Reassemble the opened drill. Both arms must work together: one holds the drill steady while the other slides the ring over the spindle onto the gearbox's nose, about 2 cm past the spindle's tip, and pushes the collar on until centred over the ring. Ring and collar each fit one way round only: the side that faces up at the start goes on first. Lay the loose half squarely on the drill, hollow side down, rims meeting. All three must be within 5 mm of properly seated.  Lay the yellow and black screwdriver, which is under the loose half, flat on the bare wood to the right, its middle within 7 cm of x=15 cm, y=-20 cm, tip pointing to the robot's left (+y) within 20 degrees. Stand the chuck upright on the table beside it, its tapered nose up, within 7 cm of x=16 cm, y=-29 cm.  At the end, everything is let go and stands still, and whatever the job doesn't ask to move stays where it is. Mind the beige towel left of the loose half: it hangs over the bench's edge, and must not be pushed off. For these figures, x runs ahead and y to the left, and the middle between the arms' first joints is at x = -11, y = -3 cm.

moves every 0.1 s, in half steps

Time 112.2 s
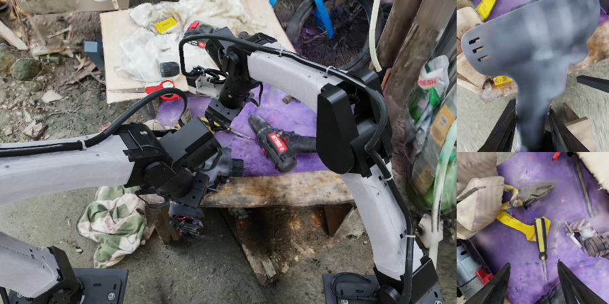C556 R493662382472595514548502588064 L479659329514595527593497464043

R495486504 L487514512505496511490
R495486504 L490512510504498509490
R496486505 L492506506
R496486505 L496502505
R496486505 L497502502
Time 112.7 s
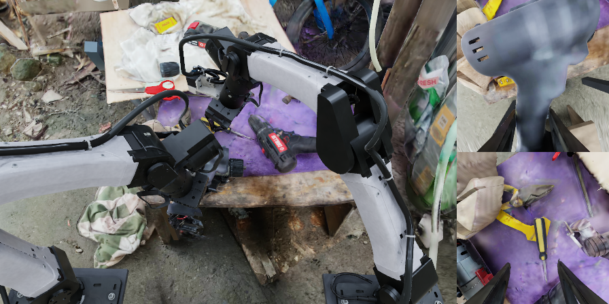C556 R493662382472595513548502588064 L478660330510595529594500465043

R495486504 L497502502
R495486504 L497502502
R495486504
R496486505
R496486505
R495490504
R497492502
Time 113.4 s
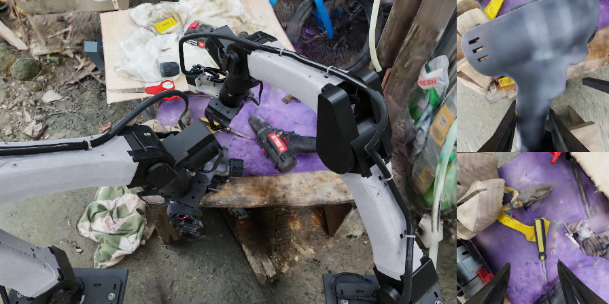C556 R493661382472595514548501588064 L477660330510595529594501465043

R497492502
R497492502
R497494502
R497494502
R497494502
R497494502
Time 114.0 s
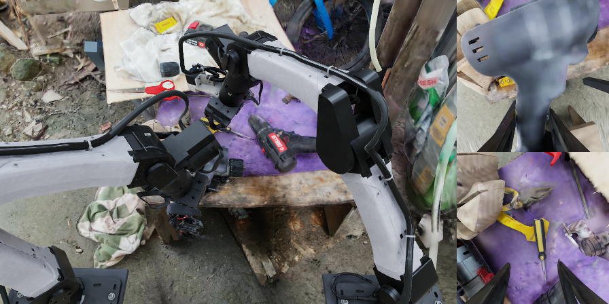C556 R493660382472595514548501588064 L477660330510595529594502465043

R498496501
R498496501
hold
R498496501
hold
R498496501
R497498500
hold
R499508506501494502492 L503508500
R500518510501490502492 L503516500
R497534517501484502487 L500528500500502500490
R496550522500478500491 L499532498
R501544522500482500500 L499524498
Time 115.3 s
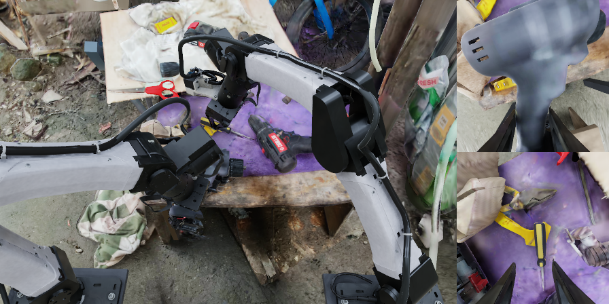C556 R492665383471595512542501591049 L478665331510595530593501464043

R503540518501486502500 L499520498
R500528517502490503500 L500516500
R499524513502492503500 L499512498
R502532506498494501500 L499510498
R502532506 L502506499
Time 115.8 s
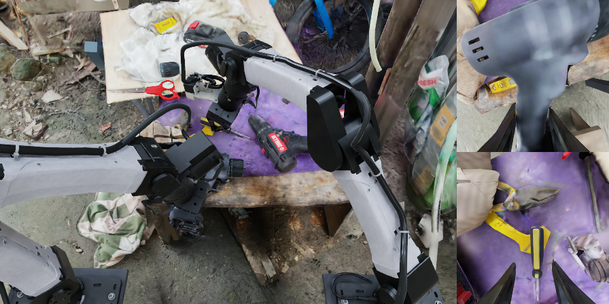C556 R492669386470595512538500592049 L478668331510595530593501464043

R504534505 L500506500
R505530504
R506530501
R506532501
R507532500
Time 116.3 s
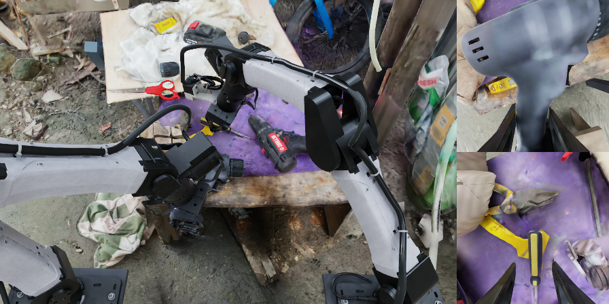C556 R491670387469594513538499593049 L478668331510595530593502464043

R509536496494498499500
R511536495494498499500
R511534495496498498500
R512530493495498496500
R511526495495498496500
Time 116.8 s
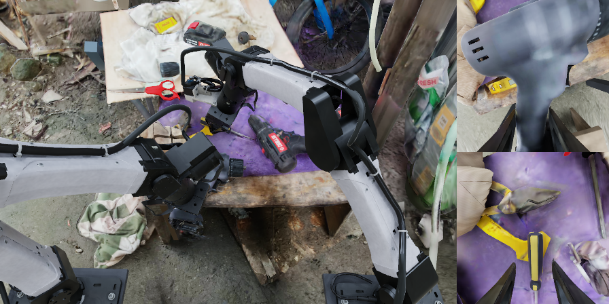C556 R490672387469594513538499593049 L478668331510595530593502464043

R511526495496498498500
R511524495
R511524495496498498500
R509522496
R509522496
R509522496
R509522496
R509522496
R509522496
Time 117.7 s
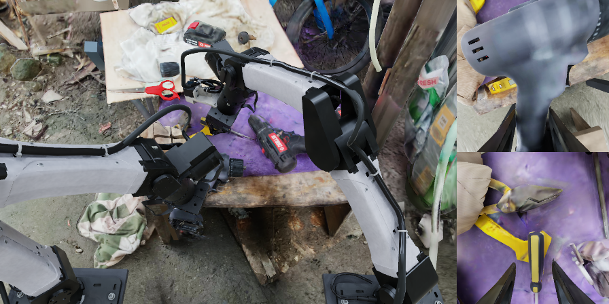C556 R491673387469594513538500593049 L478668331510595530593502464042

R509518496
R508514497
R504508499
R502506499
R500504500
R502504499
R502504499
R502504499
R502504499
R502504499
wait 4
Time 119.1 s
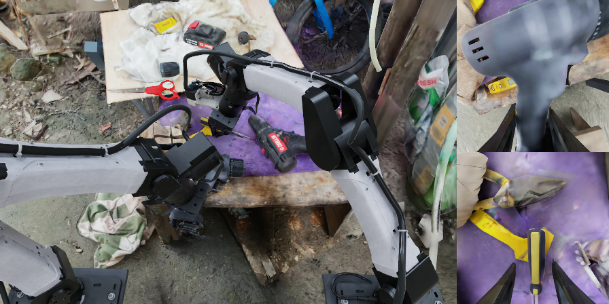C556 R492675386469595511537501593049 L478668331510595530593501464043

hold
R500502500499500498492 L500500500502500499514
R500502500499500498492 L500500500502500499514
R498500501500500500484 L500500500500500500510
R498498501500500500484
